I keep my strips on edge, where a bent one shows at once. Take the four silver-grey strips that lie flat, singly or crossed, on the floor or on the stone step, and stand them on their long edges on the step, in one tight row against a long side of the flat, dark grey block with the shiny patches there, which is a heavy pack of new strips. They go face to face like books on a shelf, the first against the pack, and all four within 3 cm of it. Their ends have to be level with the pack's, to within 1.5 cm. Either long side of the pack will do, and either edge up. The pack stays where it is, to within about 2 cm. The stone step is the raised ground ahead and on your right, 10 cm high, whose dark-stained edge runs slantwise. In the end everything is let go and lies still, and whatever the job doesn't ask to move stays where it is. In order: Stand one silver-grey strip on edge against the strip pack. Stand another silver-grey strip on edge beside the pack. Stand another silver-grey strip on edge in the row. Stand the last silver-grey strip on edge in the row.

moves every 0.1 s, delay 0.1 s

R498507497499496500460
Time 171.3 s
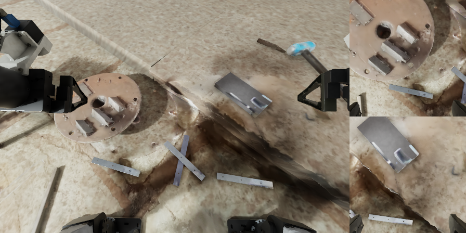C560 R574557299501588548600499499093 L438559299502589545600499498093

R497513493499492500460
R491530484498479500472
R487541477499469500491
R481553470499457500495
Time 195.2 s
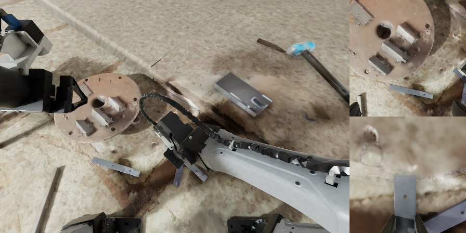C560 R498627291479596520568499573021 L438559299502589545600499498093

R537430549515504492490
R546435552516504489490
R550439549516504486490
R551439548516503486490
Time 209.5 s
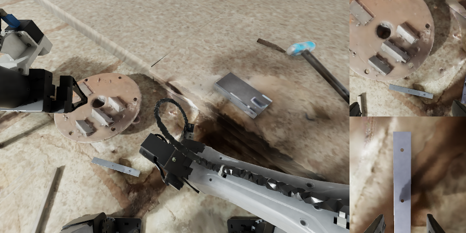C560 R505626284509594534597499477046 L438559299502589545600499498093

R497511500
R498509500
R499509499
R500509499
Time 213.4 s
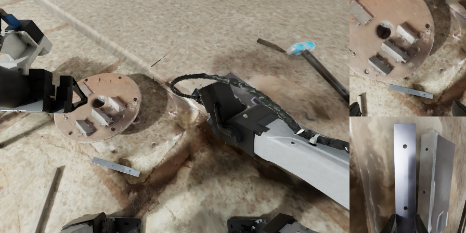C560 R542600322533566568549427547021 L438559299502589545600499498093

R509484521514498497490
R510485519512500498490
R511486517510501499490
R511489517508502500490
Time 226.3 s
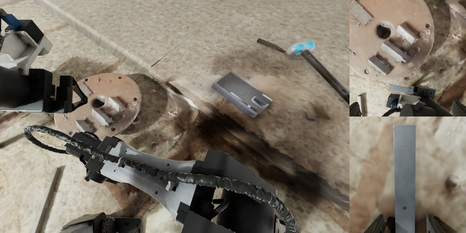C560 R444630278468594508526501597046 L438559299502589545600499498093

hold
R500502500
R499504500
R500506500
R501507500
R501507499500500499460
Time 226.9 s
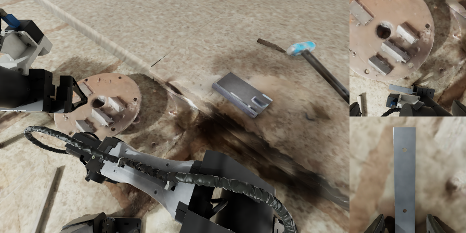C560 R443630278467594508526500597046 L438559299502589545600499498093

R502507499500500499460
R503507499500500498475
R503506499500500498480
R505500498500500498480
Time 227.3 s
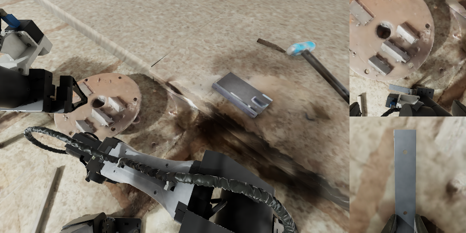C560 R442630278466594508526500597020 L438559299502589545600499498093

R507493496499500497480
R513475497502501498490
R519456498504501498490
R545447501508504497490
R567441505512506497490
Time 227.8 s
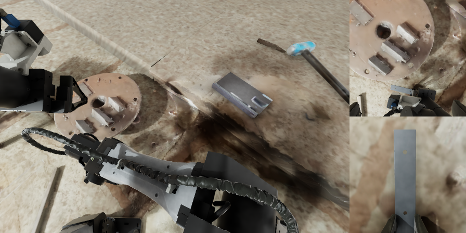C560 R446629277470595510526499597021 L438559299502589545600499498093

R582441509515507498490
R582444513516507498490
R580449523518509498490
R580454528520510496490
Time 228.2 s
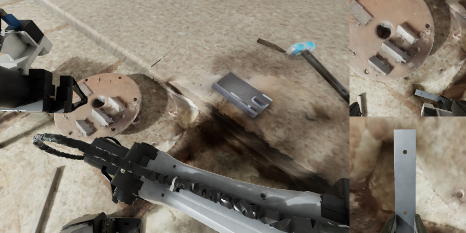C560 R471615275478595521531487594021 L438559299502589545600499498093

R578456535522511495490
R576455539523512494490
R571454548525514493490
R568454553526516491490
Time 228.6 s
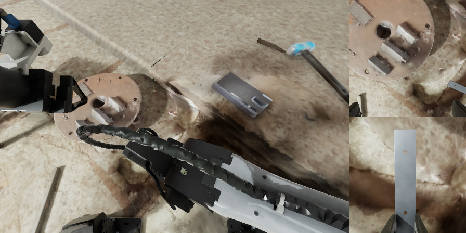C560 R495605283487591539541469586021 L438559299502589545600499498093

R564455558526517489490
R562455561526518487490
R558454564527517488490
R553449566528516489490
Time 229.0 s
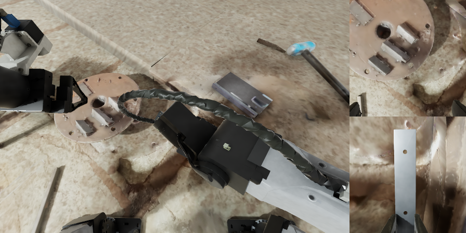C560 R512597297503583555550451571021 L438559299502589545600499498093

R544452567529512492490
R538456566529509493490
R539475556524507492490
R543495545519506490490
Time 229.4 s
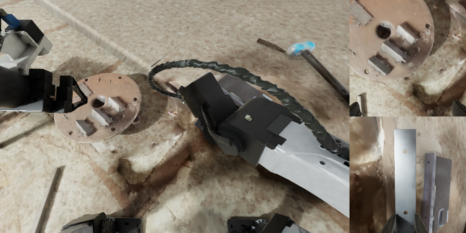C560 R528590314520570569552433553021 L438559299502589545600499498093

R538506532514504489490
R529504526513503491490
R518498522513501494490
R514496519512501496490
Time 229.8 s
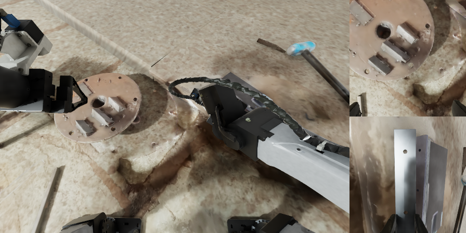C560 R541599323531562572545424546021 L438559299502589545600499498093

R513493518511502498490
R513490518510502499490
R513487517509503500490
R513489515508503500490
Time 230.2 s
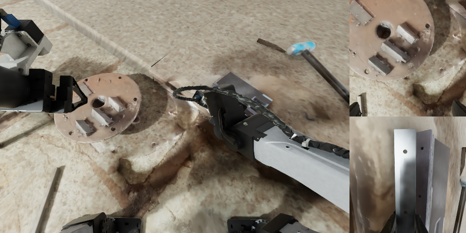C560 R544602326533559574544421543021 L438559299502589545600499498093

R511493511506502499490
R510497508505502499490
R508497506504501499490
R507497504503501499490
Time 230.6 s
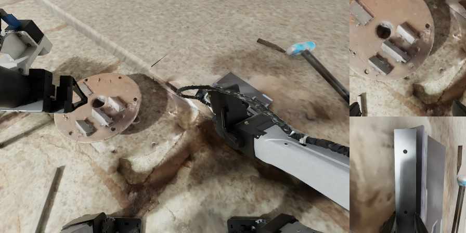C560 R546602328534556575544420540021 L438559299502589545600499498093

R506497503
R506497502
R506497502
R506497502
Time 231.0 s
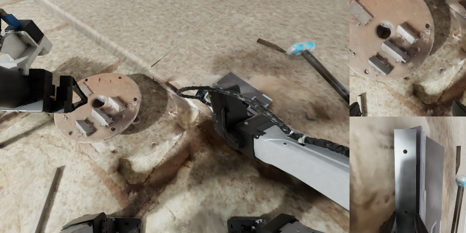C560 R547602328534555576543419540021 L438559299502589545600499498093

R505498501
R503498501
R502498500
R501497500
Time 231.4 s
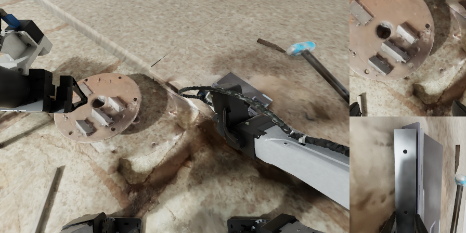C560 R548602329535555576543419539021 L438559299502589545600499498093

R501498500
R501498500
R501498500
R501498500
R501498500
R501498500
R501498500
R501498500
R500504497496499502514
R499510494492498504507
R499510494489498507513
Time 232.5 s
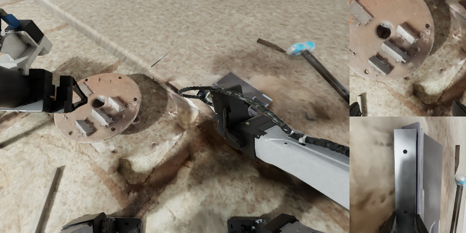C560 R548602329535555576543419539026 L438559299502589545600499498093

R497514492485497509505
R498513493483497511513
R497514492481497513510
R498514493480497514515
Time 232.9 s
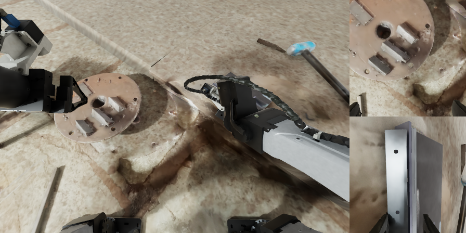C560 R549601330531560574548423542038 L438559299502589545600499498093

R498513493479497515510
R498513494479497515514
R497513495479498515509
R498513496480498515514
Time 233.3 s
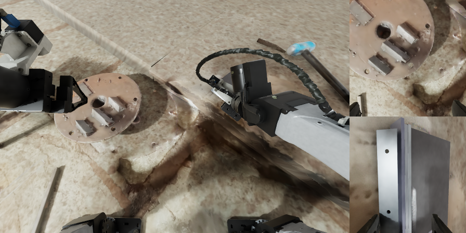C560 R551600331519574565559439552059 L438559299502589545600499498093

R498512496481498515510
R499511498482498514513
R500509499483499513508
R501507501485499511510
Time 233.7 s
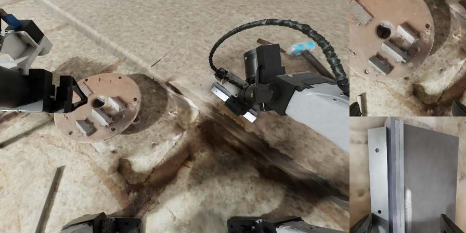C560 R553600332509583554567454559076 L438559299502589545600499498093

R501504502488500510506
R502501504492500507505
R503498506494500506500
R503496508497500504500
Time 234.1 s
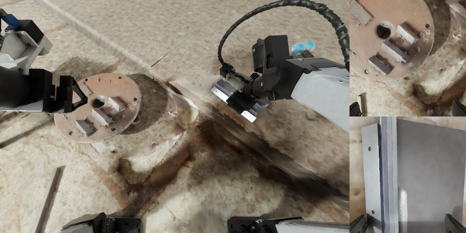C560 R555601333501589546571467563085 L438559299502589545600499498093

R504494510
R504495511
R505496511
R505495511
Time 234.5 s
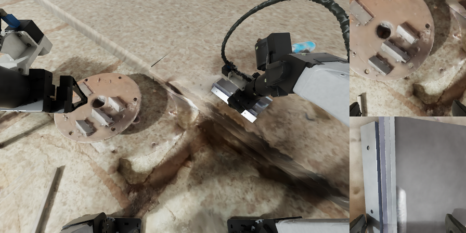C560 R555601333498591542572472564085 L438559299502589545600499498093

R505495511
R504495511
R504495511
R504495511
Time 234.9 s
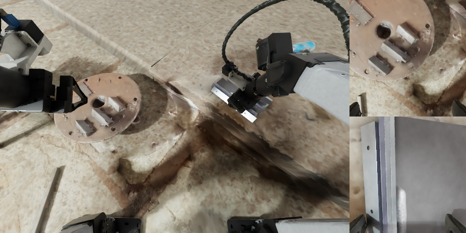C560 R555602333497591542572473564085 L438559299502589545600499498093

R504495511503501499500
R504495510503501499500
R504495510504501499500
R501495507503501499500
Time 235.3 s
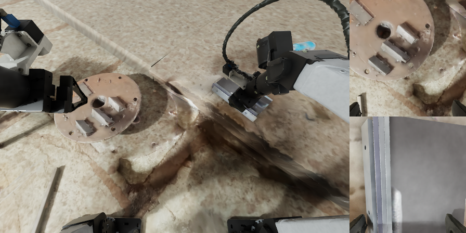C560 R557601335498591542572472563086 L438559299502589545600499498093

R496500501
R496500501
R496500501
R496500501
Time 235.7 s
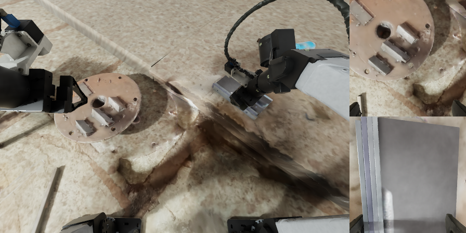C560 R557600335499590543572470563086 L438559299502589545600499498093

R496500501
R497500500
R497500500
R497500500
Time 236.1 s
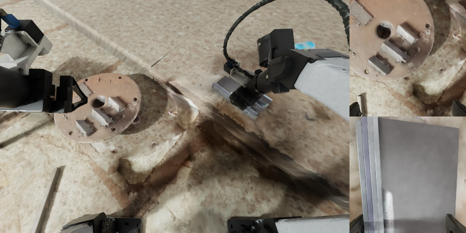C560 R557600336500590544572470563086 L438559299502589545600499498093

R497500500
R497500500
R498500500
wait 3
R496499496
R493497493
R490496489
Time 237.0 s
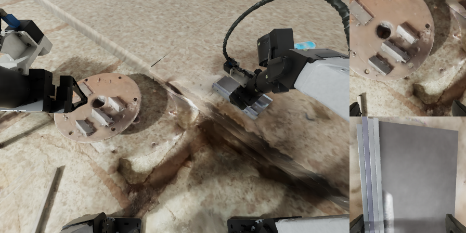C560 R557600336500590544572469562086 L438559299502589545600499498093

R488494485
R488490480
R490487475496500500500
R494472474495500500500
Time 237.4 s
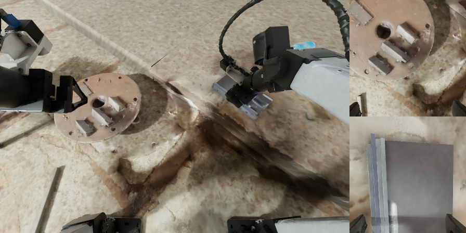C560 R554598337500588548572467561086 L438559299502589545600499498093

R497459474494501500500
R503449474487500506500
R508450469479500512500
R508472465475498514500
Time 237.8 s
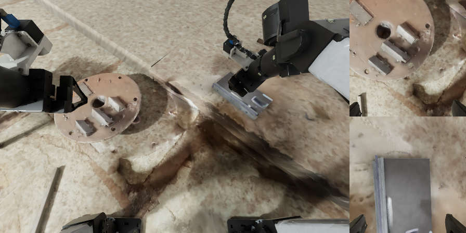C560 R551584339498585552573465559086 L438559299502589545600499498093

R508504461470497513500
R499528456470496509500
R494528461475495506500
R493519466482495504500
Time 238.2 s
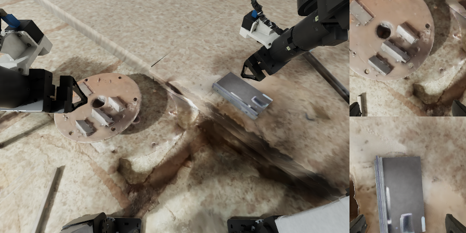C560 R556571338489589545577479560086 L438559299502589545600499498093

R495512472487496503500
R496510475489497502500
R497510477489497502500
R498509479490498501500
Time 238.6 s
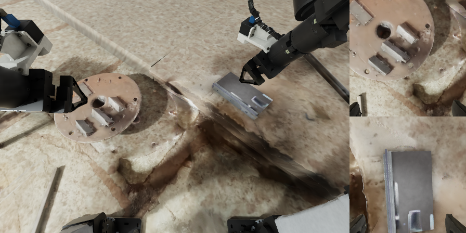C560 R554574335486591538576486563086 L438559299502589545600499498093

R498508482492498501500
R500506487494499500500
R500505491496500500500
R501503495
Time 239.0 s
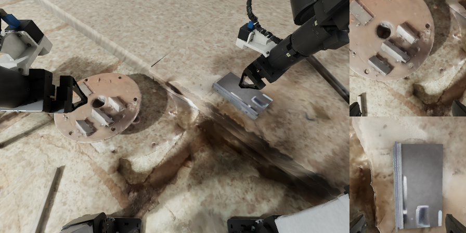C560 R553575331484593532575490565086 L438559299502589545600499498093

R501502498
hold
hold
hold
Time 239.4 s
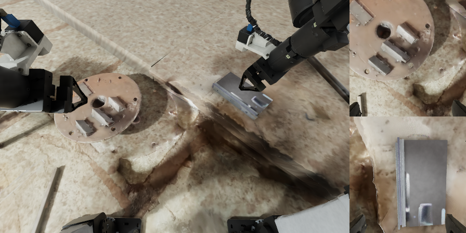C560 R553576330484594530575492565086 L438559299502589545600499498093

hold
hold
hold
hold
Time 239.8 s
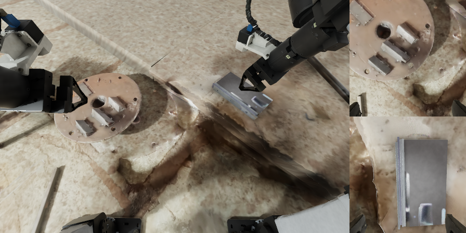C560 R554576330484594530575492565086 L438559299502589545600499498093

hold
hold
hold
hold
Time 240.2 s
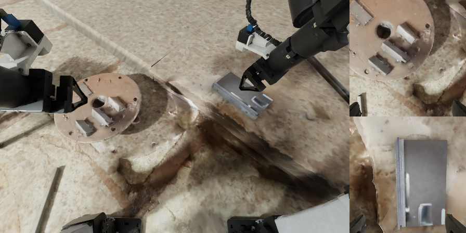C560 R554576330484594530575492565086 L438559299502589545600499498093

hold
hold
hold
hold
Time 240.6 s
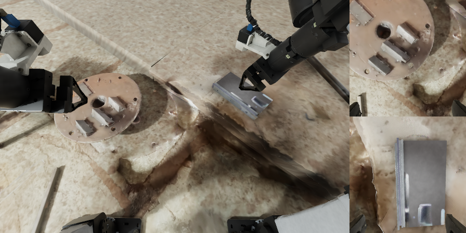C560 R554576330484594530575492565086 L438559299502589545600499498093

done
